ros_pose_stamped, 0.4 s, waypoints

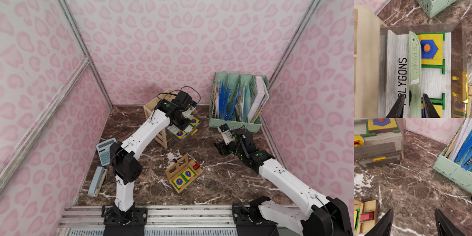R 311 -168 177, 70 35 -62, 48 -88 4, 63. L 384 31 241, 41 -22 -88, -67 -73 -13, 28. Camera -117 55 887, 64 1 -77, 0 -100 -1
right_pose: {position: {x: 0.3110, y: -0.1682, z: 0.1771}, orientation: {x: -0.870, y: -0.233, z: -0.426, w: 0.088}}
right_gripper: {position: 0.0631}
left_pose: {position: {x: 0.3839, y: 0.0313, z: 0.2410}, orientation: {x: 0.898, y: -0.369, z: 0.239, w: 0.025}}
left_gripper: {position: 0.0277}

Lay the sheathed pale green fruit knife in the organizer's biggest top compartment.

right_pose: {position: {x: 0.3027, y: -0.1909, z: 0.1555}, orientation: {x: -0.896, y: -0.211, z: -0.387, w: 0.055}}
right_gripper: {position: 0.0639}
left_pose: {position: {x: 0.3831, y: 0.0289, z: 0.2482}, orientation: {x: 0.889, y: -0.374, z: 0.264, w: 0.028}}
left_gripper: {position: 0.0284}
